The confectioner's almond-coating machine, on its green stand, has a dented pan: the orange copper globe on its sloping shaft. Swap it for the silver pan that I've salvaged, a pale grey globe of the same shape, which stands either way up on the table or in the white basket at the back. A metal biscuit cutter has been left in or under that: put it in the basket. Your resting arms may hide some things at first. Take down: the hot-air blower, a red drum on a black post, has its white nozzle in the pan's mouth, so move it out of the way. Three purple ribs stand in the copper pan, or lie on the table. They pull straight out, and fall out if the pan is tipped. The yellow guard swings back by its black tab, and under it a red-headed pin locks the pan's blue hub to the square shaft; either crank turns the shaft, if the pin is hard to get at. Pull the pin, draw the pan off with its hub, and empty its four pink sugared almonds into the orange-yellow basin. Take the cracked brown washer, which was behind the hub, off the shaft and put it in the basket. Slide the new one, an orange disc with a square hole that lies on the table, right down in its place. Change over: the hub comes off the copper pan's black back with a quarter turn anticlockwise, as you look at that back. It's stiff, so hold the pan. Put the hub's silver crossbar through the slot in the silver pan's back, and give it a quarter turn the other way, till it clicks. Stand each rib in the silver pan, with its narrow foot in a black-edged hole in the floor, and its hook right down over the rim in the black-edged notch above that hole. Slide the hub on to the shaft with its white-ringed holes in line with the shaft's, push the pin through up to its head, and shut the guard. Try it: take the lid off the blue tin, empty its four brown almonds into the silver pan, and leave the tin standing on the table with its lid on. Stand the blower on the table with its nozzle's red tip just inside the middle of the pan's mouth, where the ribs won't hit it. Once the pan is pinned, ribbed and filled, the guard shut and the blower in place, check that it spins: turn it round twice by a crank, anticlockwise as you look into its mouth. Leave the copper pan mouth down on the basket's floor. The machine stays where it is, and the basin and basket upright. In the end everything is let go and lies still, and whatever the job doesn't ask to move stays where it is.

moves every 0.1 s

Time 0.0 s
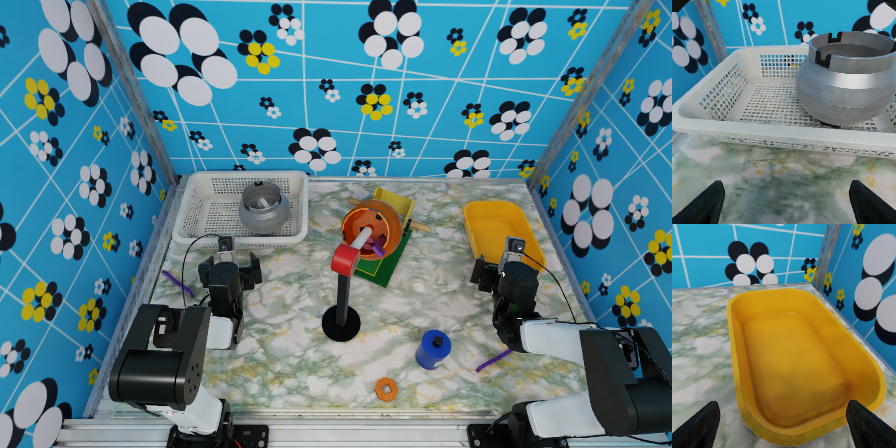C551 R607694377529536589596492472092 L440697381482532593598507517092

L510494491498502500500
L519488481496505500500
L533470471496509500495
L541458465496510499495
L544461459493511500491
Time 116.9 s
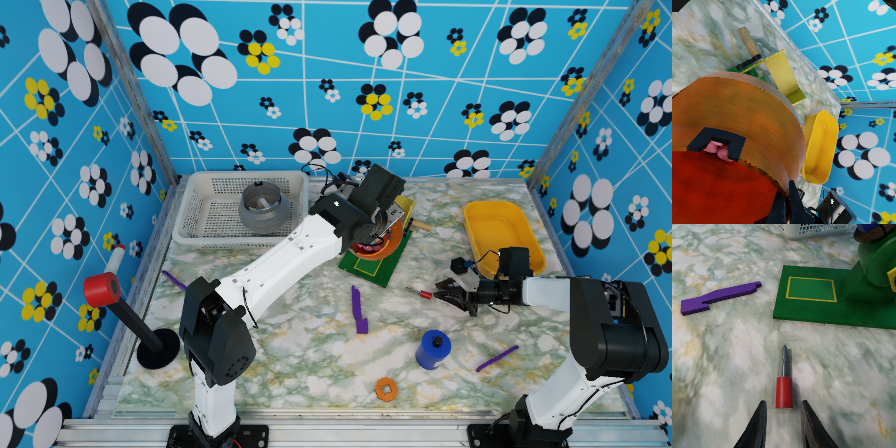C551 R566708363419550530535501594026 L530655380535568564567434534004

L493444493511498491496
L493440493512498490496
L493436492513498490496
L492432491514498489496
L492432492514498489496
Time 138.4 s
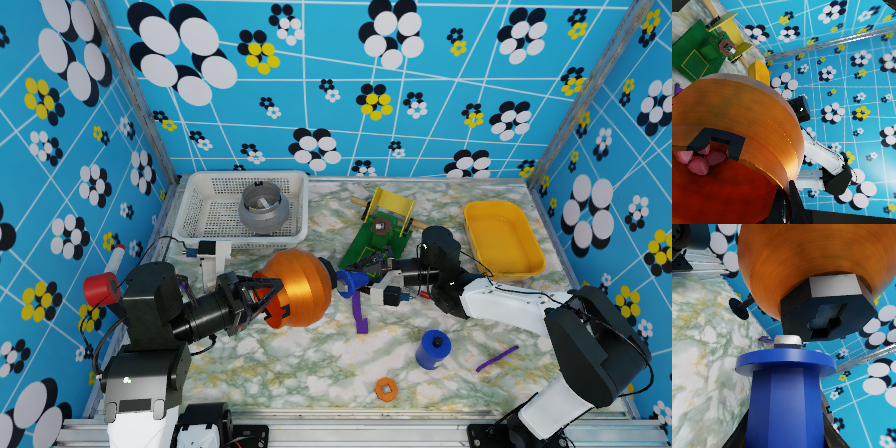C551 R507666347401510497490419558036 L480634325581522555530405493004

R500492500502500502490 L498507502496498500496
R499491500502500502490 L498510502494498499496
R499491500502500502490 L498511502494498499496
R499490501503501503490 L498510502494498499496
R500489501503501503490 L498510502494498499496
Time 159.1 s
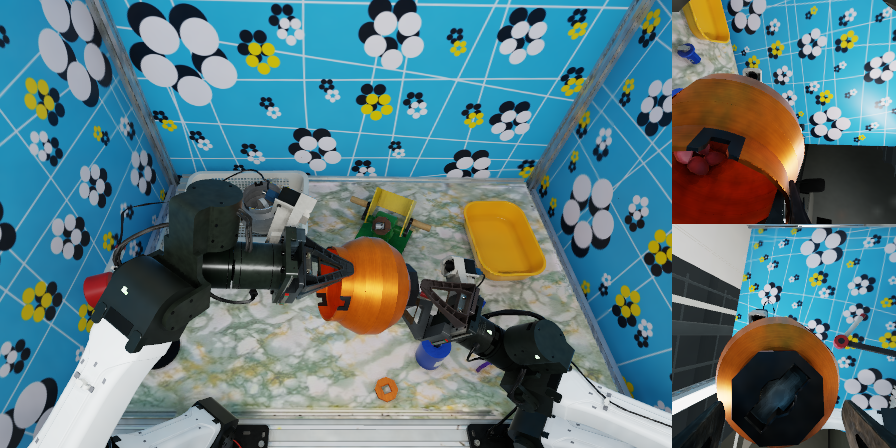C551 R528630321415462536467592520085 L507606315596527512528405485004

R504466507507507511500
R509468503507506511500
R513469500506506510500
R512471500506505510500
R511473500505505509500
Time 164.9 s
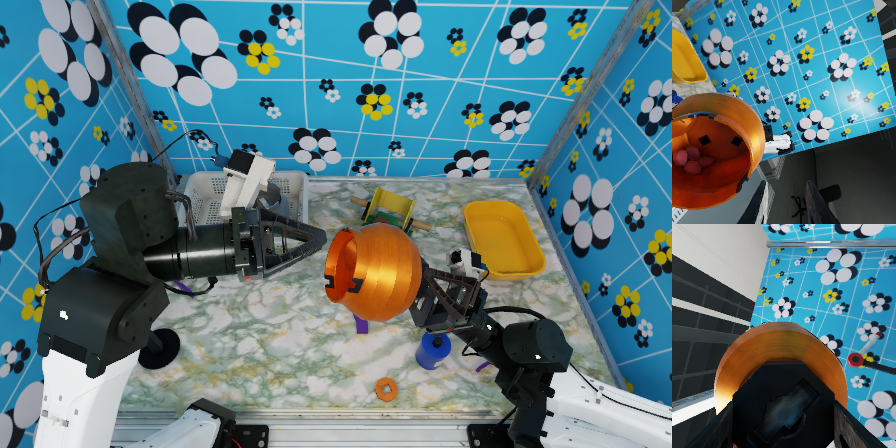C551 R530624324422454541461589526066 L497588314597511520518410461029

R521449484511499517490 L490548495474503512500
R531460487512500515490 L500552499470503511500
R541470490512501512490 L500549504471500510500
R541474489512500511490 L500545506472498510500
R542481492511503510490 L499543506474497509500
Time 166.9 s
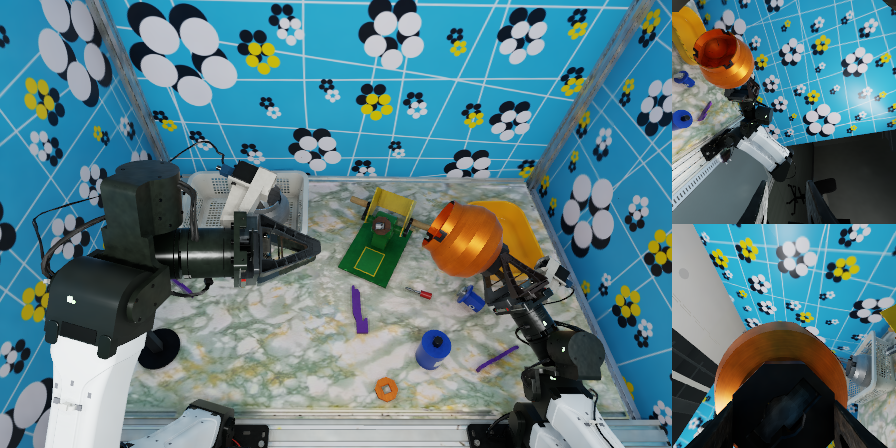C551 R578647347454465581491593535066 L496595315597519515523408470029

R531481500515513495490 L497522494484498505500
R531481500515513493490 L497520493485498505500
R530480500515513492490 L497519493486498505500
R530478500515513491490 L497519494486499505500
R531473501516514490490 L497518493486499504500
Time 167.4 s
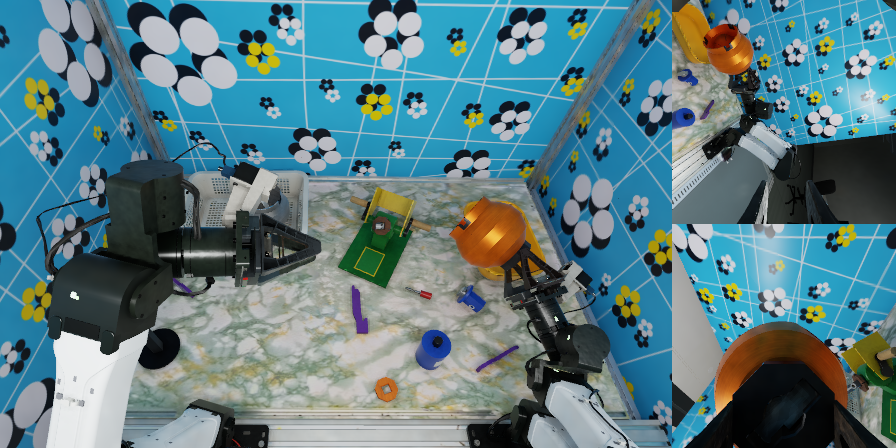C551 R594655355471472592502596529066 L496596315597520516524407471029

R532470503517514488490 L497518492486499504500
R533466504517515488490 L497517491486499504500
R533463505518515487490 L497518493486499504500
R534459506519515486490 L497518493486499504500
R536456507520516485490 L497518493486499504500
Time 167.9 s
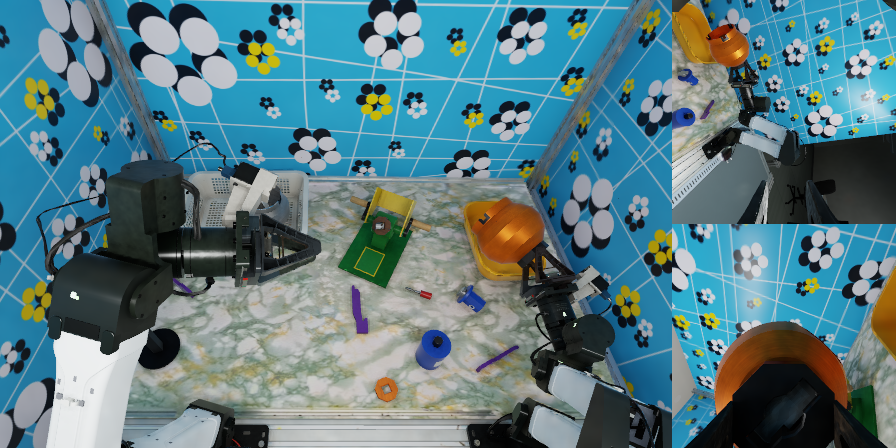C551 R609663361488481597512597521066 L496596315597521516524407471029

R527453503520512486490 L498518493486499504500
R526455504519512486490 L498518493486499504500
R527457506518512486490 L497518494486499504500
R533463511516514486490 L497517493486499504500
R529462508516512487490 L498517493487499504500
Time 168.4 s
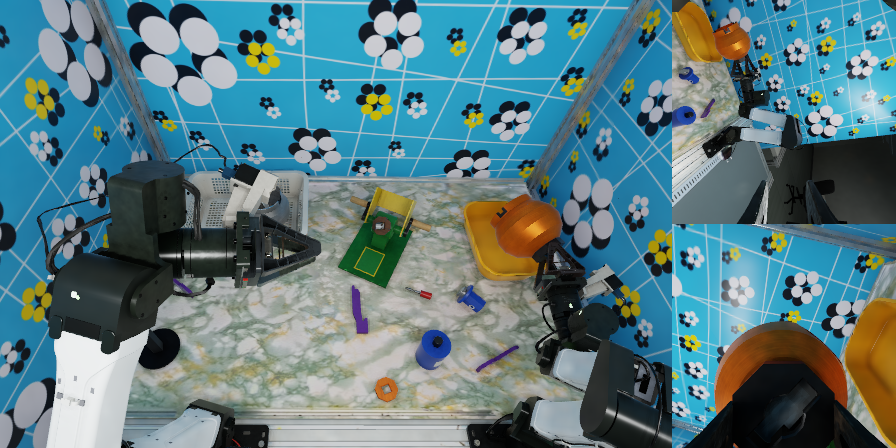C551 R621668366503486599521597514066 L496596315596521516525407473029

R526465512515512488490 L498516492487500504500
R522467516515511488490 L497516493488499504500
R522470523514512488490 L498515493488499504500
R518467518514510489490 L497514492489499503500
R506446513517510483490 L498515493488499503500
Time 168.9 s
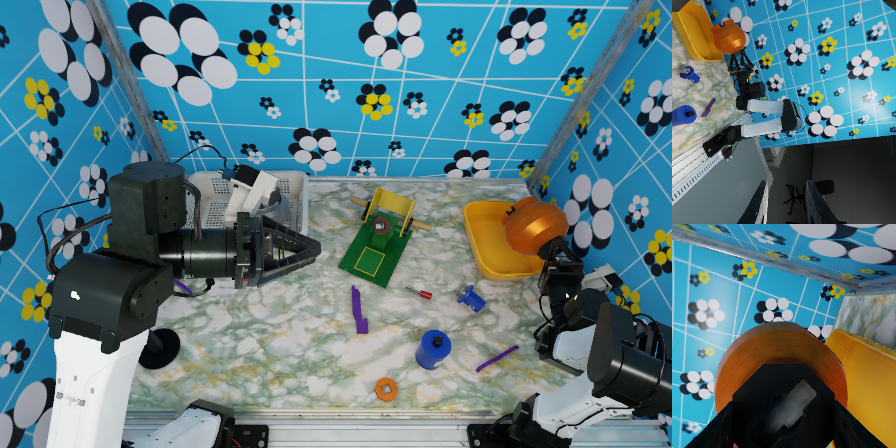C551 R631677373517494598525597501066 L496596315596522516525407473029

R497426510519510477490 L498515494488500503500
R495425507519507478490 L498514493488499503500
R494429507513506479490 L497513493489500503500
R495438508507508480490 L498513493489500503500
R495446512502509482490 L498513493489500503500
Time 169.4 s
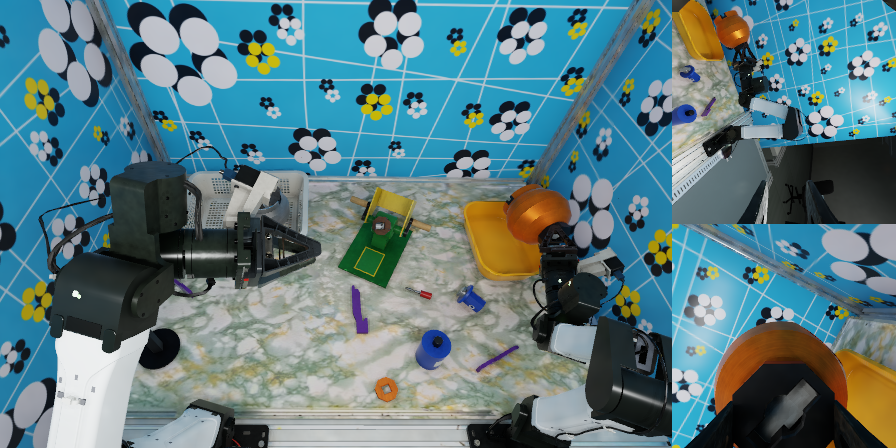C551 R628669378524494597543590495066 L496597315596522516525407474029

R492451515499507483490 L498513491489500503500
R495455517497507485490 L497513492489500503500
R497455517497507486490 L497513492489500503500
R498455519497507487490 L498513492489500503500
R497453520497506487490 L498513491489500503500
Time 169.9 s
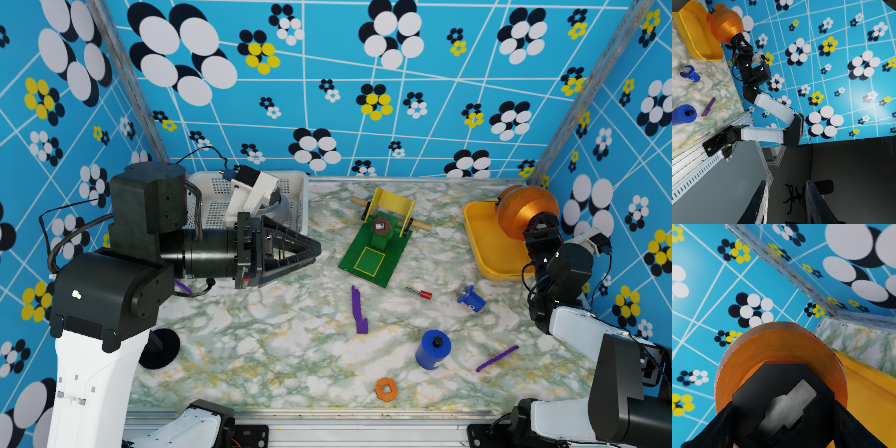C551 R625669384530514595555578471066 L496597315596522516525407474029

R497451522497506488490 L498513491489500503500
R498449523498505488490 L498513493489500503500
R499451525497505489490 L498513493489500503500
R500456527496504490490 L497513493489499503500
R500462528494504491490 L497513492489499503500
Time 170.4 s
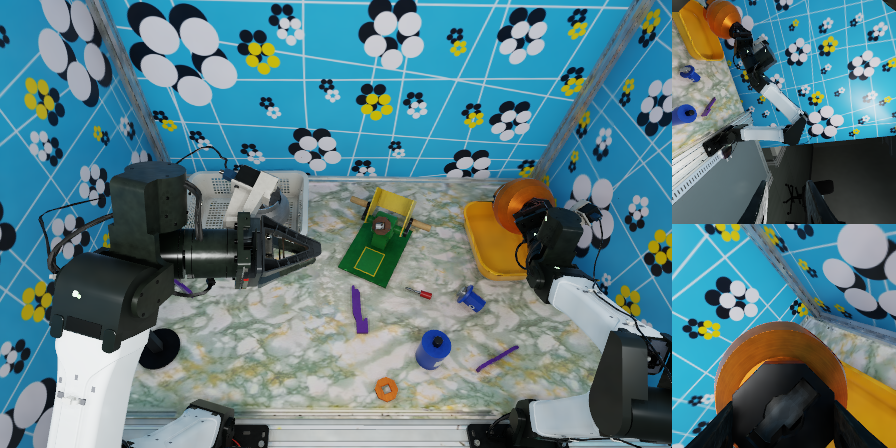C551 R622666392536530588563562453066 L496597315596522516525407474029

R499465528493503492490 L498513493489500503500
R500465529492503493490 L498513492489500503500
R500464529492503494490 L498513493489500503500
R501463529492503494490 L497513492489500503500
R502465528492503494490 L497513493489499503500
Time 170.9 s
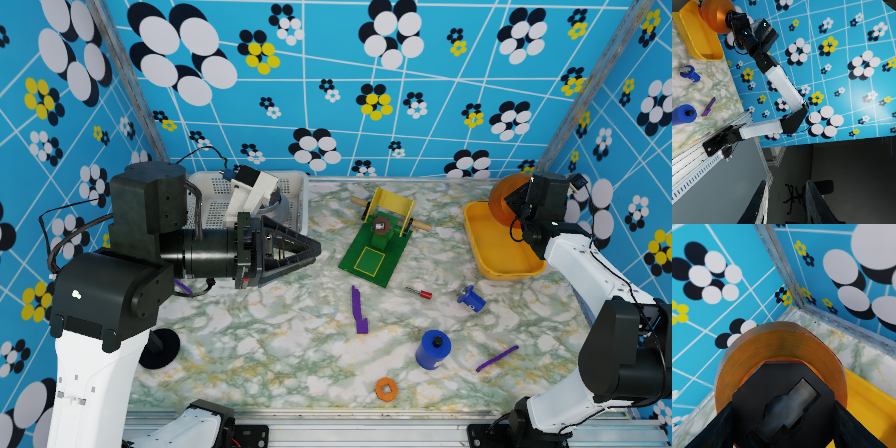C551 R621665401540548579566544440066 L496597315596522516525407474029

R503472526489502495490 L498513492489500503500
R503480524486501496490 L498513492489500503500
R503485522484501497490 L498513493489500503500
R503489520482500497490 L497513493489500503500
R502491513486500498490 L498513492489500503500
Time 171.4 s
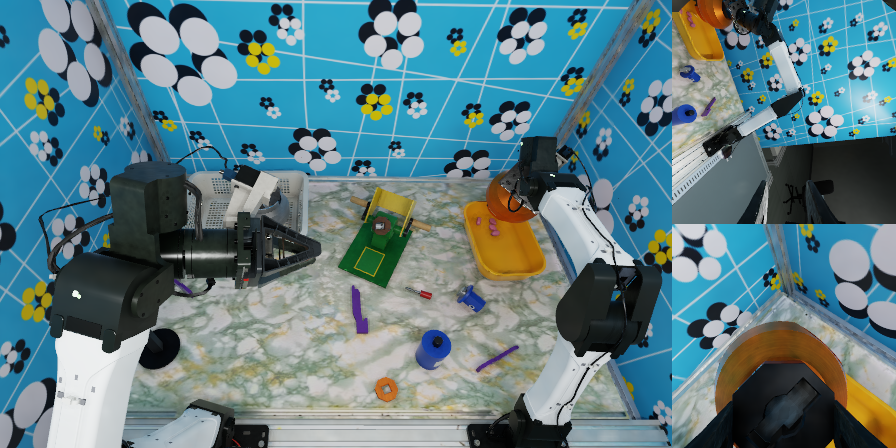C551 R621665411541566563568524431066 L496597315596522516525407474029

R500492507490500499490 L498513491489500503500
R500497499493500500490 L498513491489500503500
R500497498496500500490 L497513493489499503500
R500493501 L498513493489499503500
R500490504503500500490 L498513493489500503500
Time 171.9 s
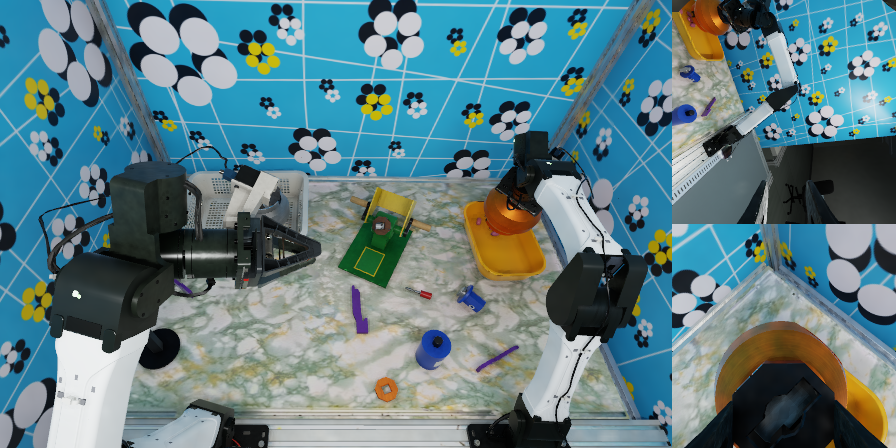C551 R621671409540577550570509429066 L496597315596522516525407474029

R500489507505500500490 L498513493489499503500
R500488508506501500490 L498513493489500503500
R500488509506501500490 L497513493489499503500
R500487509506501500490 L498513493489500503500
R500487509506501500490 L498513493489500503500
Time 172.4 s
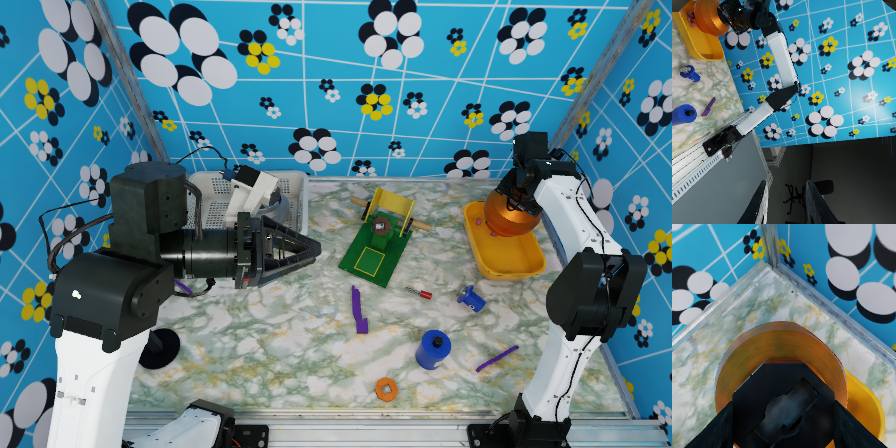C551 R621671409540578549570508429066 L496597315596522516525407474029

R498489508506500501490 L498514492489500503500
R497490507505500502490 L497515492488500503500
R495491506505500503490 L497516492488500503500
R494493505504499504490 L497517492487500503500
R494494505503499504490 L498518491487501503500
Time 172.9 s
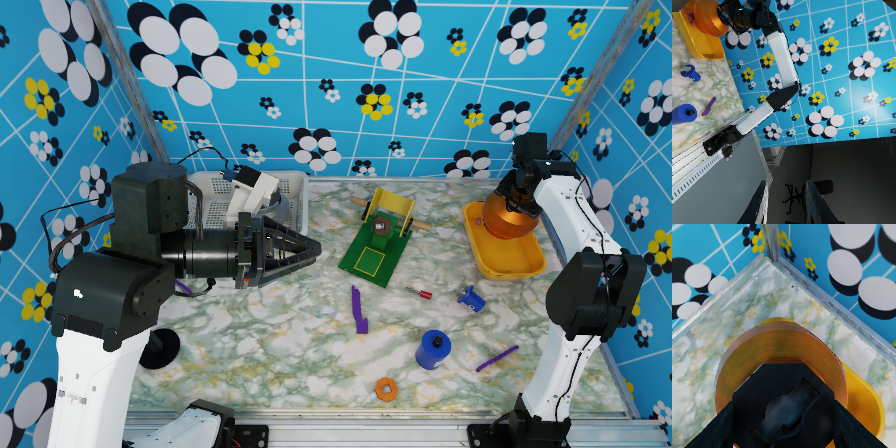C551 R620672408539579548570508429066 L496597316596522516525407474029

R495493506504500504490 L498516490488501503500
R497492507505501503490 L498515490488501503500
R498490508506501502490 L497514489489501503500
R499488509506501501490 L497514489489501503500
R499488509506501501490 L498514489489501503500
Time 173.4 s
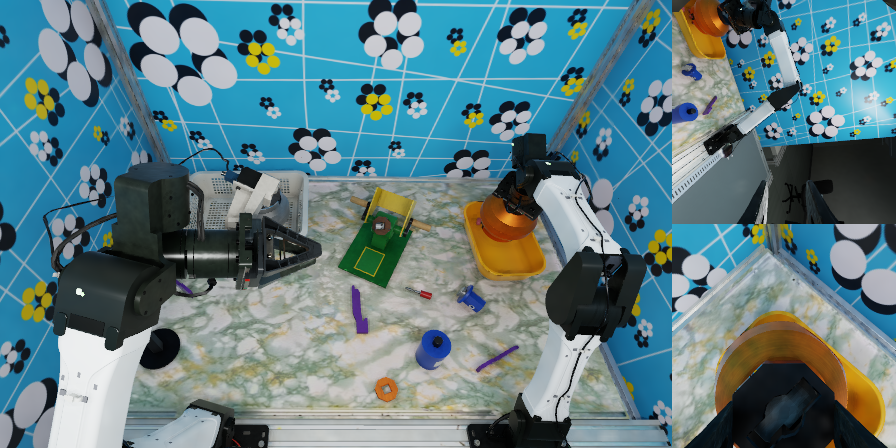C551 R619674407537581546571508430066 L496598316596523515526407475029

R499488509506501501490 L498513489488500503500
R499488509507501501490 L498513490488500503500
R499487510507501501490 L497513490488500503500
R499487510507501501490 L497513491489500503500
R499487510507501501490 L497513490489500503500
R499487510507501501490 L497513490489500503500
R499487510507501501490 L497513490489500503500
R499487510507501501490 L497513490489500503500
R499487510507501501490 L497513490489500503500
R500488509506501501490 L498513490489500503500
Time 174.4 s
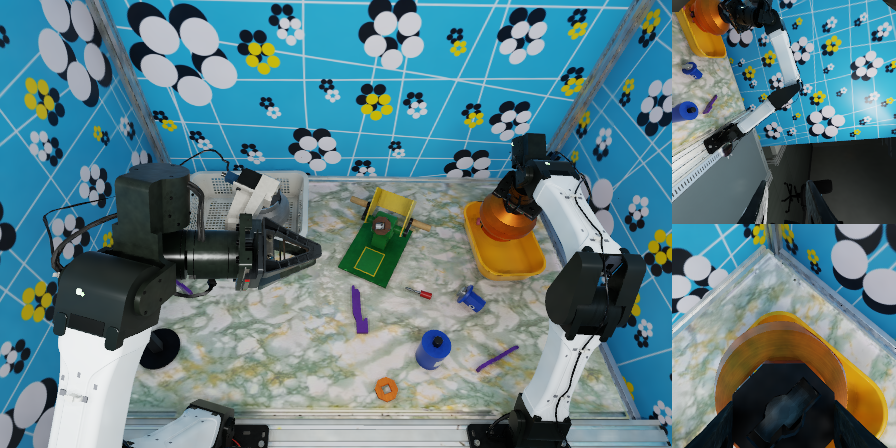C551 R619674408537580547571509430066 L496598316596523515526406476029

R500489507505501501490 L498512490489500502500
R500489507505501501490 L498511491490500502500
R500490506505501500490 L497512492490500502500
R500490506504501500490 L498511492490500502500
R501491506504501500490 L498511492490500502500
R501491506504501500490 L498511492490500502500
R501491505504501500490 L498511492490500502500
R501492505504501500490 L498511492490500502500
R501491505504501500490 L498511492490500502500
R501491505504501500490 L498511492490500502500
R503477508506501500490 L496520500491501505500
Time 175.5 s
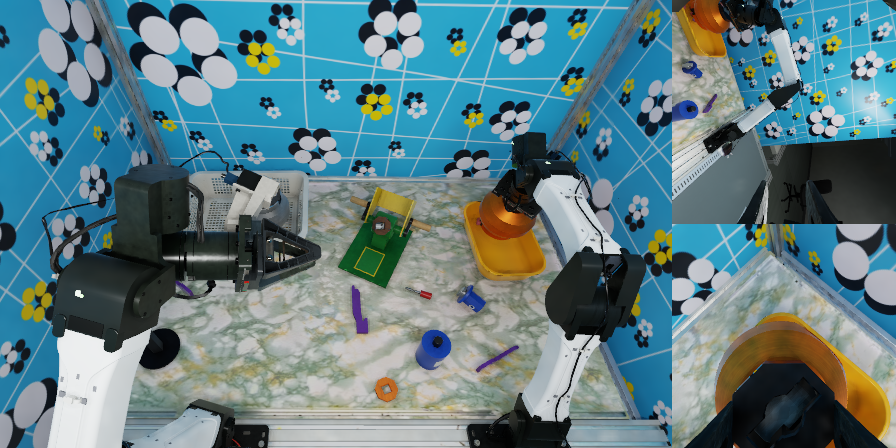C551 R619673408536580548570510430066 L496598315596523515526406476029

R505462510508501500490 L495528507492501508500
R506452511510502500490 L494532512493502510500
R501454504508500500490 L493534520496502511500
R495463497504499500490 L492535524499503512500
R491473491500498500490 L491535524503503513500
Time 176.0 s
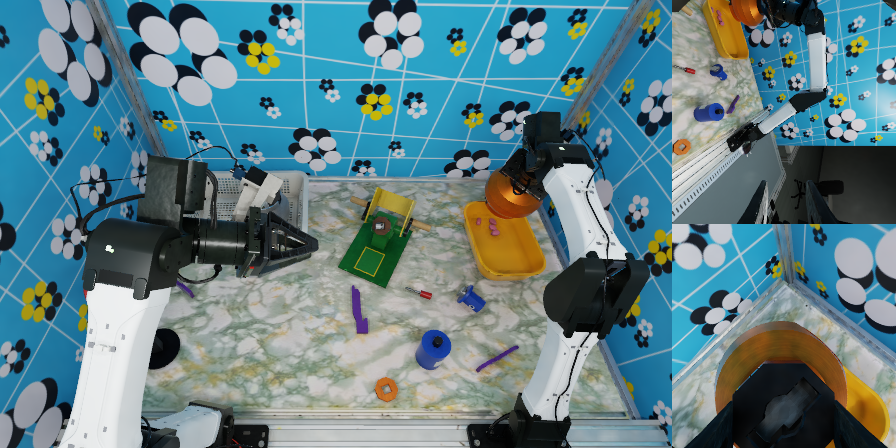C551 R619657411536575556571517431066 L494609326593534515537410477029

R491482491498497500490 L492527514503503511500
R480487487498495500490 L490525514504503511500
R472490482498493500490 L489526517505503511500
R464489477498491500490 L487531524504503512500
R471485477500492500490 L490528517501503511500
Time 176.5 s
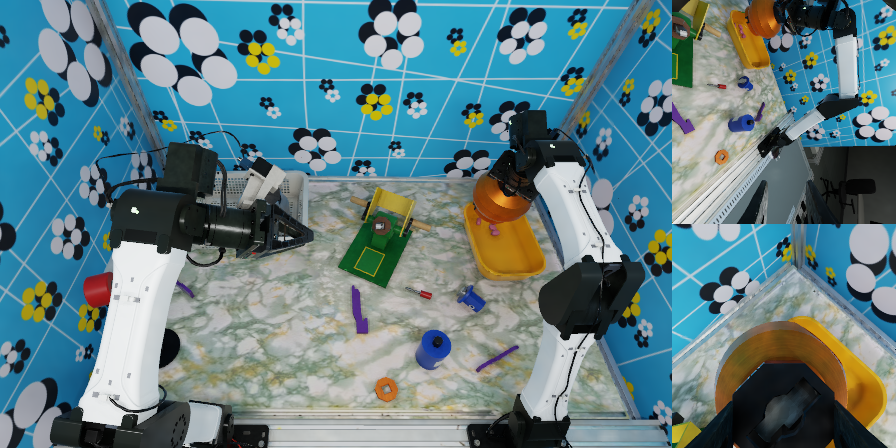C551 R608658408532578554576513436066 L491618337589543516546418466029

R471476475503492500490 L489528517502503511500
R471471476505492500490 L488527518503504512500
R466473475506491500490 L485529523504504513500
R473477481505492500490 L488525517501503511500
R472482480504492500490 L487526516501503511500
